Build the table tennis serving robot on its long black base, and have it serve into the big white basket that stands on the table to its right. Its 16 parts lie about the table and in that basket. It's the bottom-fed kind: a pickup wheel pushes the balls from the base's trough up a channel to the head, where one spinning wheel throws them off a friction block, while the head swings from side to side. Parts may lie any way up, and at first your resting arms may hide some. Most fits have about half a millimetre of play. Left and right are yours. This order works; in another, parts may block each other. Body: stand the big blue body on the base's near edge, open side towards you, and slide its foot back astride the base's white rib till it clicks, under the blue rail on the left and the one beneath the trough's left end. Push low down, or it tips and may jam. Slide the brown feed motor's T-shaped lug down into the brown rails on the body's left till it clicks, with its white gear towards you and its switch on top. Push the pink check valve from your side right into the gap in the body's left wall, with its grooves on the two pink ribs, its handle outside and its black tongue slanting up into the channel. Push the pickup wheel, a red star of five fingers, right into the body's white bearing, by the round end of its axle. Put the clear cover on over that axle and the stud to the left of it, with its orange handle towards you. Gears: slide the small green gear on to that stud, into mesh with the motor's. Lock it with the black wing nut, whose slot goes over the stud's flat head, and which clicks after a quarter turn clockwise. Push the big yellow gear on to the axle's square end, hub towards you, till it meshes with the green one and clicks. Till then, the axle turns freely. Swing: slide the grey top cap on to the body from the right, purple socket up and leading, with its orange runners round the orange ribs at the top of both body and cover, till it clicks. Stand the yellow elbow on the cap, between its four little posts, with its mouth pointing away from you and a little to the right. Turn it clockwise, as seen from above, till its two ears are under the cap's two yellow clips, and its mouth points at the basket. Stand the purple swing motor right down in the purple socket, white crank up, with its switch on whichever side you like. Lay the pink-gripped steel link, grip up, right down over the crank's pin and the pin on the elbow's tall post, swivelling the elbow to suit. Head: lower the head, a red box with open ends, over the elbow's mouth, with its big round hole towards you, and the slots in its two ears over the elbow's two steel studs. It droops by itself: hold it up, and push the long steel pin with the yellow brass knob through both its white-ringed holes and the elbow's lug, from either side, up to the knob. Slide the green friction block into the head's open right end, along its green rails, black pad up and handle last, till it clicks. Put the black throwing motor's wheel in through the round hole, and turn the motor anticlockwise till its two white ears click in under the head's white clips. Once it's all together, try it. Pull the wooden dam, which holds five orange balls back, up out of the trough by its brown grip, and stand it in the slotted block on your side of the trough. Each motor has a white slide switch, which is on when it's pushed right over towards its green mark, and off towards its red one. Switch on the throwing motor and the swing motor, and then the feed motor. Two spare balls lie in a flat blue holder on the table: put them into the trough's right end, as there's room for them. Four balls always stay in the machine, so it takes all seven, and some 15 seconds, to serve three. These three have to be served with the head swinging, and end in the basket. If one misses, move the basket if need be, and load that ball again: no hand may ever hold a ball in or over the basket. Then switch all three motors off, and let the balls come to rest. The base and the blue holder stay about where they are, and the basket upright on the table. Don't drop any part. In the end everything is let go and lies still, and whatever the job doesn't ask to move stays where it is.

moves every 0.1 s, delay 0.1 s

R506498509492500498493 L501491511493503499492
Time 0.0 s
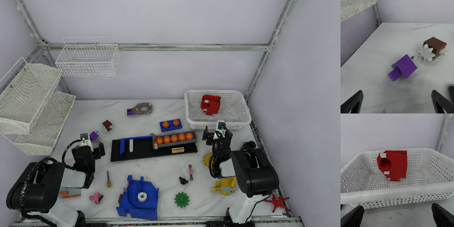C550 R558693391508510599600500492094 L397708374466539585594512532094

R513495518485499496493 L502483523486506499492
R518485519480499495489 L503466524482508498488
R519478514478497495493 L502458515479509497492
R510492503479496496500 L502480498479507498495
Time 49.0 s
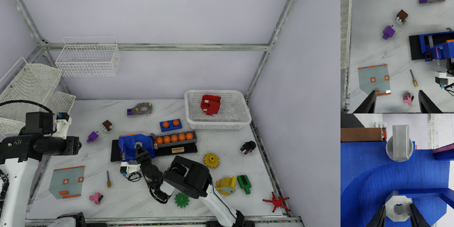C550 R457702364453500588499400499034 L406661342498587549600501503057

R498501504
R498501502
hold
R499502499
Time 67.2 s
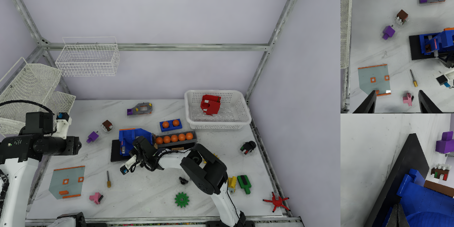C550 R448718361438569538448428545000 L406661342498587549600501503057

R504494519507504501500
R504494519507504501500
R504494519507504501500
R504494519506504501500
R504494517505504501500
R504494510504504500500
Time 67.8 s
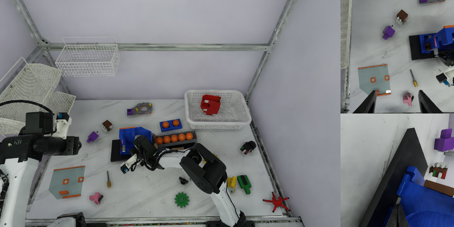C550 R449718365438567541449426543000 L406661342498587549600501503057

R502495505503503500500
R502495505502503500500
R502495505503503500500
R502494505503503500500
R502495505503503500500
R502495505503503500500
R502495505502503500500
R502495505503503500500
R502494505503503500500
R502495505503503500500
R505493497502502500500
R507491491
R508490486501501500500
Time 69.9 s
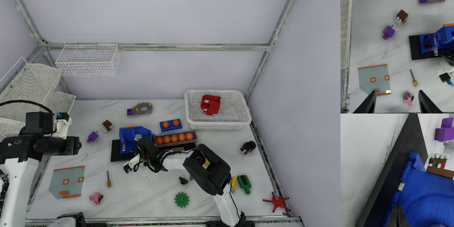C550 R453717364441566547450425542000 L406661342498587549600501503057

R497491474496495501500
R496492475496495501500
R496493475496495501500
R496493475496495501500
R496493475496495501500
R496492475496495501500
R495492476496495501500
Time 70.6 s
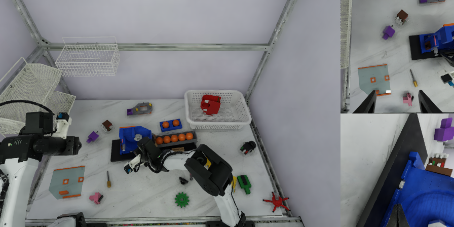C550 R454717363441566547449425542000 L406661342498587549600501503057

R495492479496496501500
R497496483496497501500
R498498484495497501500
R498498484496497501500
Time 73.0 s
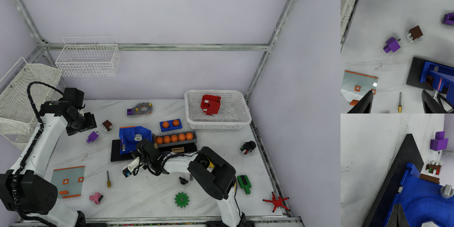C550 R453714358438566543449425542000 L407674373484593534591500542067

R502502500 L504520537504481503500
R502502500 L505520536504482504500
R501502500 L506523535504482504505
R502502500 L507525534505482504505
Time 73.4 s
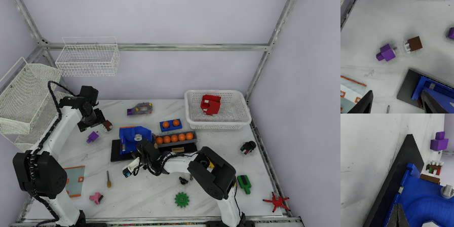C550 R453714358438566542449425542000 L410682384478592532583501555069

R502502500 L507526532505482504500
R502502500 L507527530505483505500
R502502500 L507528529505484505500
R502502500 L506527526505485505500
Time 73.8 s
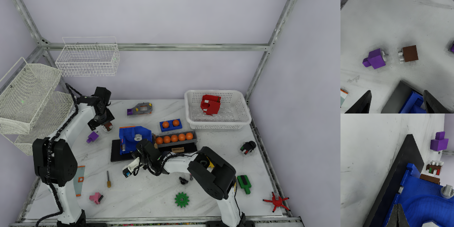C550 R453714358438566542449425542000 L413693393472591530575501566071

L503519519505488505500
L499516515504490504500
L496513512504492504500
L495514512503494504500
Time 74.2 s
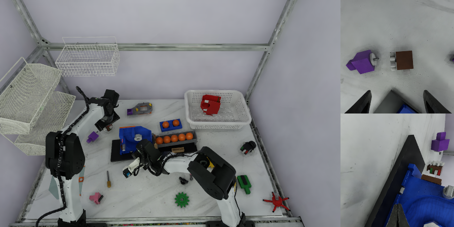C550 R453714357438567542449426543000 L415699398468590530569500573071

L495515510502495504500
L495514507501496504500
L495513505500496504500
L495512504500496505500
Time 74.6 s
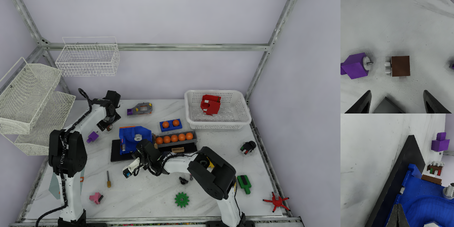C550 R453714357438567542449426543000 L415702401467589532567498574071

L495513503499496505500
L495513503499497505500
L495511503499497504500
L496508502500498504500
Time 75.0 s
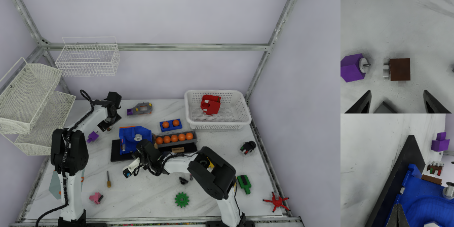C550 R453714357438567542449426543000 L414705402466589531565499576071

L496505501500498504500
L495504500499498504500
L495504498498498504500
L495505497498498504500
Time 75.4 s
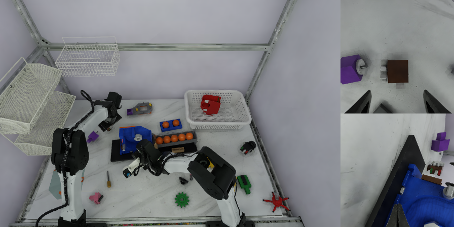C550 R453714357438567542449426543000 L414706403466588532565498576071

L495505497498498504500
L495505497498498504500
L495505497498498504500
L495505497498498504500
L496504498498499504500
L497503498498499503500
L499501498
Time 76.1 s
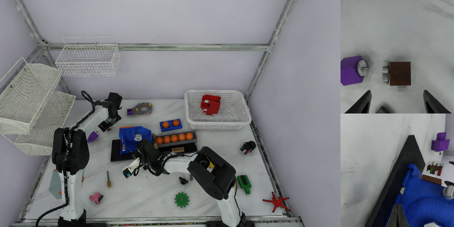C550 R453714357438567542449426543000 L413707403463588531564500577071

L500499498
L500498498
L501498499
L501498499
L501498499
L501499498
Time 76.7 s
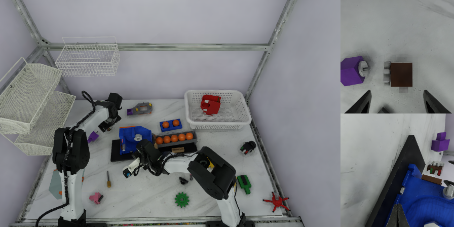C550 R453714357438567542449426543000 L413707403462587531563500577071

L501499498
L501499498
L501499499
L499506502
L496514505501500501500
L496513505
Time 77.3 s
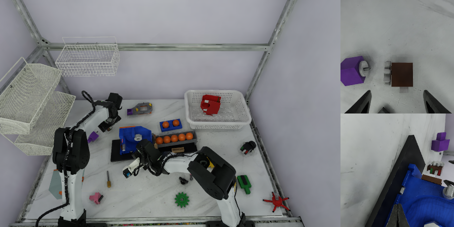C550 R453714357438567542449426543000 L413708403462588530563501577071

L495515505
L494515504
L493517505
L492518504
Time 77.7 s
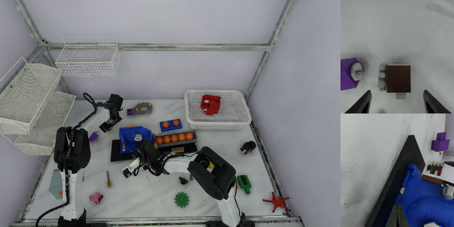C550 R453714357438567542449426543000 L413711405462587532563499577071

L491516503
L493512501
L493510501
L494511501
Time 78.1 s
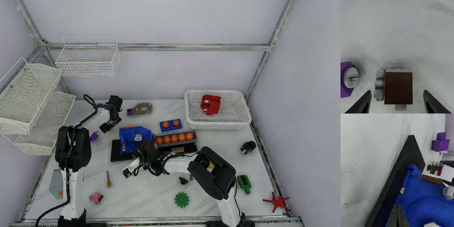C550 R453714357438567542449426543000 L411714407462587532563499578071

L493514501
L493515500
L494512499
L495509498
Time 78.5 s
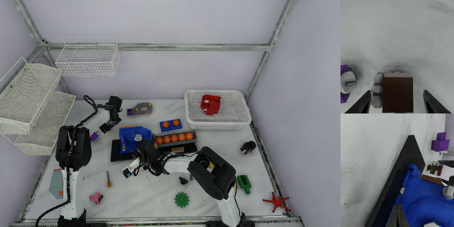C550 R453714357438567542449426543000 L410716407462587532563499578071

L496507498
L496506498
L496506497
L496506497
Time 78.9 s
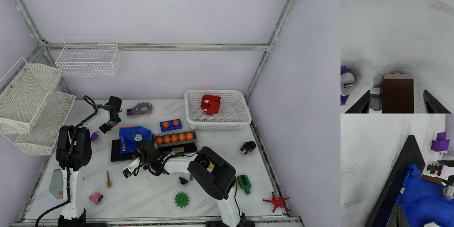C550 R453714357438567542449426543000 L410716408462587532563499578071

L496506497
L496506497
L496506497
L496506497
L497505498
L499502499
hold
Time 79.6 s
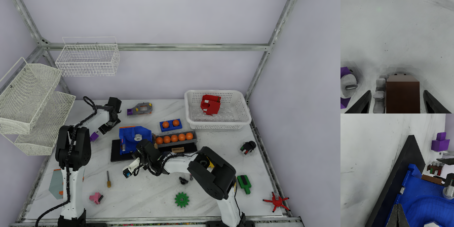C550 R453714357438567542449426543000 L409718407461587531563501577071

hold
L501501500500501500460
L501500500500501500460
L501500500500501500460
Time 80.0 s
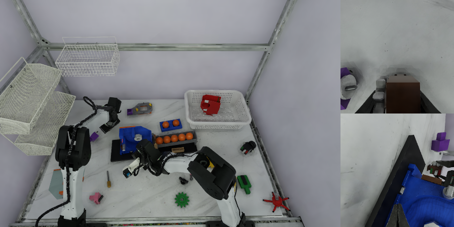C550 R453714357438567542449426543000 L409718407461587531564501577049

L501500500500500499460
L501500500500500499460
L501500500500500499460
hold
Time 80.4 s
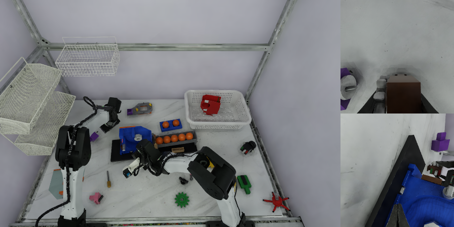C550 R453714357438567542449426543000 L409718407461587531564501577049

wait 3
R509479495504498504514 L502481500
R518459490507496507511 L503462501501500498490
R525440485512493511518 L512444499503501494490
R524428487516492515509 L521430499506502489490
R525432483518490515516 L534426492507504483490
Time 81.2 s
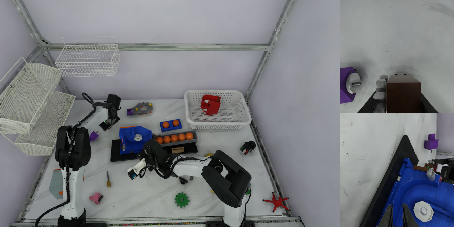C550 R462700352432559544453419536020 L410711407464588530564500576049

R527441479518490514511 L543421488509504478490
R516463485513491509517 L536436489508503482490
R518465482515491509511 L542439486508504481490
R522463478517491510506 L545442483507505478490
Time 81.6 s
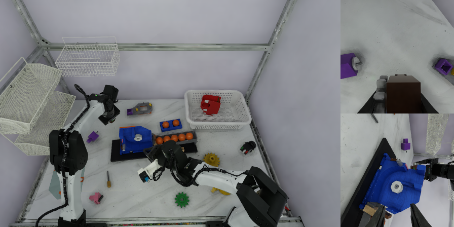C550 R471685346423544546462410522041 L419695405479591536565486574049

R529467473518491510510 L545441480506506477490
R526462475520492511510 L543435481508506478490
R521465478520492511505 L540432481509505479490
R512478485515494507500 L531445485508503484490
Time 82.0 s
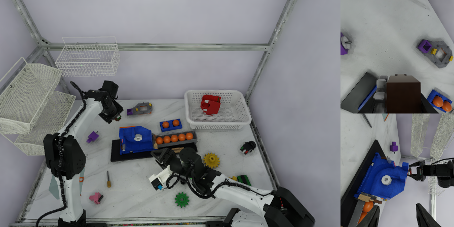C550 R483677337416529546470405506051 L430685400498593538565473571049

R512483485514494506500 L530448483506504484490
R514484483515495506500 L530449480506504484490
R520485479517495507500 L532443477506505482490
R513484484515496506500 L527447480507504485490
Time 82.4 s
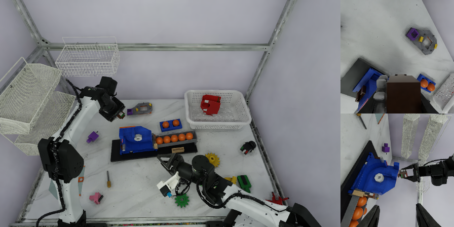C550 R489674331413519545476403495051 L437677396509592538563465570049

R502485490515496506500 L528443478508505484490
R494489494515496505500 L528444475507505483490
R493492494516496505500 L531442471506506482490
R493491496513497505500 L526448477506505485490
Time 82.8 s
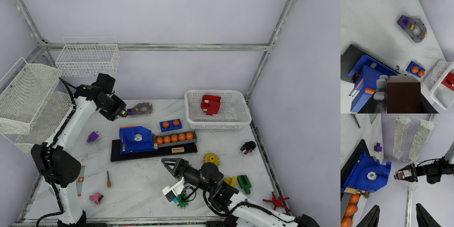C550 R491673328411510545481403484051 L443668391521590539560457567049

R494487497511498505500 L527448473506506484490
R495487499509499504500 L528450469504507483490
R496490499507499502500 L531449464503508481490
R497495501505499501500 L537458459499509479490
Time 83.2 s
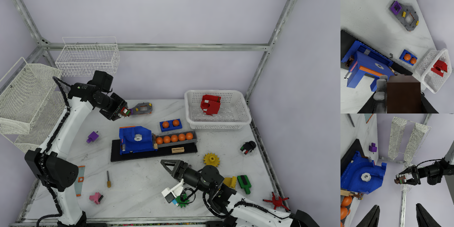C550 R490671327410505544484404478051 L449660385532587538557450565049

R497497501504499500500 L541468457496510477490
R497497501504500501500 L534477464496508480490
R497497501503500500500 L533490465492508481490
R497497501503500500500 L534497467490508481490
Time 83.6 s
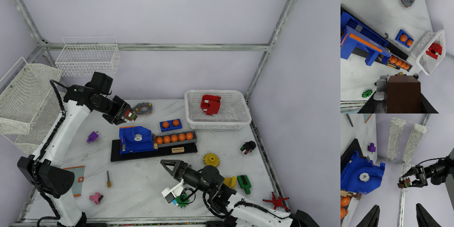C550 R490670327410504543485404477051 L457657376546584530554447565049

R497498501503500500500 L531495473492507483490
R497498501503500500500 L533493470492508482490
R497498502503500500500 L533491468492507480490
R497498501503500500500 L529489471493507482490
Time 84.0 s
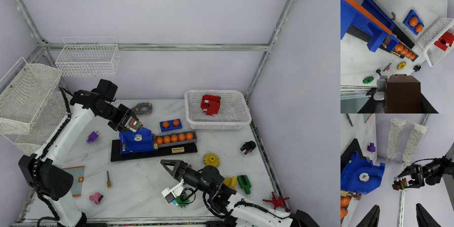C550 R490670327410504543485404477051 L464664367557581514551452571049

R497498501503500500500 L529489467491507481490
R497498501503500500500 L530489465490507480490
R497498502503500500500 L526489468491506482490
R497498501503500500500 L526489464489506482490
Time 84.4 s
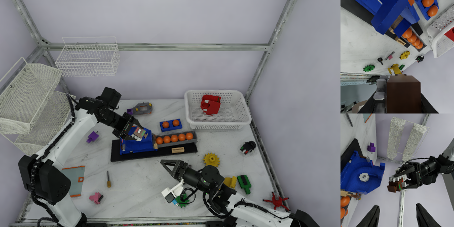C550 R490670327410504543485404477051 L470670358565576500549457576049

R498497501 L527488462488506480490
R498496501 L523486467490505482490
R498496502 L522485466489506482490
R498496501 L520482469490505483490
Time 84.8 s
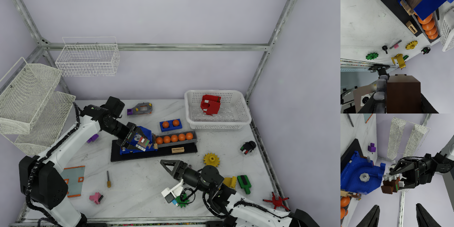C550 R490671327410504543484404477051 L474673350572568490547462580049

R498496501 L518484466489505483490
R498496501 L516482471491504485490
R499496502 L514480475492504486490
R499496502 L513479477493504486490
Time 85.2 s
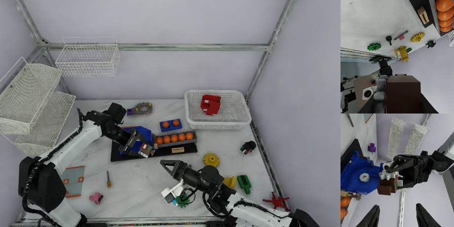C550 R490671327410504543484404477051 L477675344576562482546467582049

R499497502 L512480477493504487490
R499497502 L511481477493504488490
R499498501 L510480478494503488490
R499498501 L510480479494503489490
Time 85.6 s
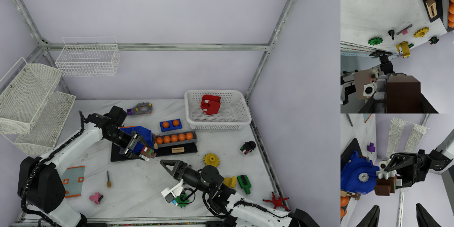C550 R489670327410504543484404476051 L478676341579558478546470584049

R499498501 L509480479494503489490
R499498501 L510479480494503489490
R499498501 L508480482495503490490
R499498501 L507479485497503490490
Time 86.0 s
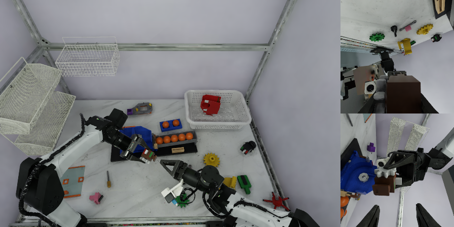C550 R489670327410504543484404476051 L479677338580554475545473585049

R499498501 L507478487498503491490
R499498501 L507479488498503491490
L506479488498502492490
L506479488498502492490
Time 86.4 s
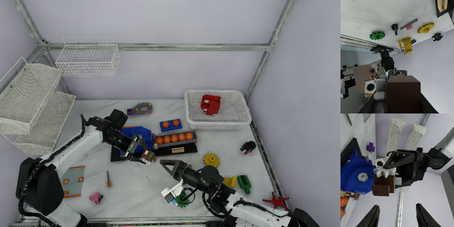C550 R489670327410503543485404475051 L479677337581553474545473585049

L506479488498502492490
L506480487498503492490
L506480487498503492490
L505482489498502493490
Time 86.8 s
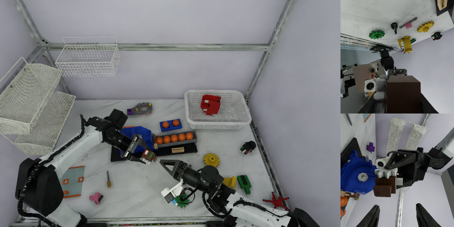C550 R489670327410503543484404475051 L480675337581552474545472585049

L504485491498502494490
L504486491498502494490
L504487491498502494490
L504487491498502494490
L504487492498502494490
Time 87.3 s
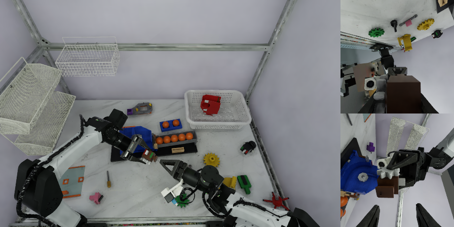C550 R489670327410503543484404475051 L480675336582552474545472585049

L504486492498502494490
L504486492498502494490
L504486492498502495490
L504486492498502495490
L504486492498502495490
L504486492498502495490
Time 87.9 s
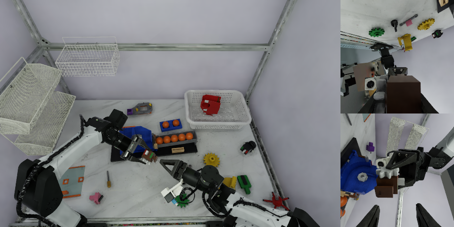C550 R489670327410503543485404475051 L480675336582551474545472585049

L504486492498502495490
L503487493499501495490
L502489495499501496490
L501493498
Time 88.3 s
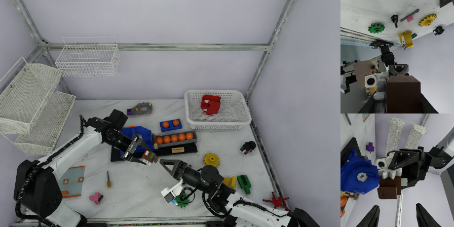C550 R489670327410503543485404475051 L481673335583548472545471585049

L501497499
hold
hold
hold
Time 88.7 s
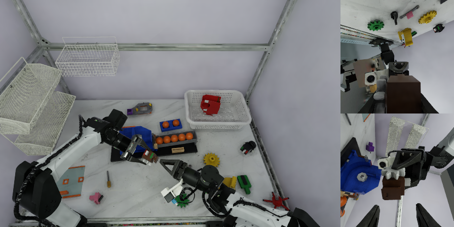C550 R489670327410503543485404475051 L481672334584547472545471584049

R492503503
R485506506
R486505505
R489500506
R491492506503501504500
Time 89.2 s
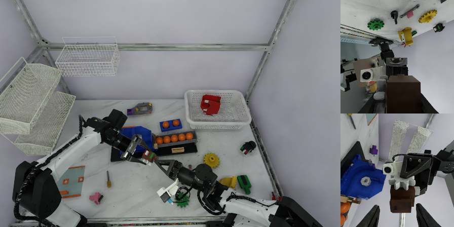C550 R485674328409506542483404477051 L481671334584547472545471585049

R493491506503501504500
R492495506
R493495504
R492495505
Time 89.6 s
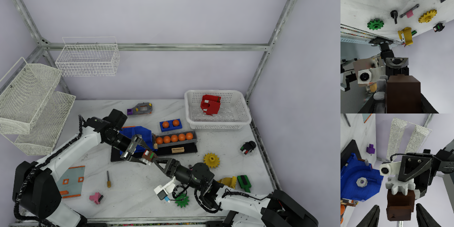C550 R481672330409503542485404474051 L481671334584547472545471584049

R495497504
R496499504
R495500503
R493500504
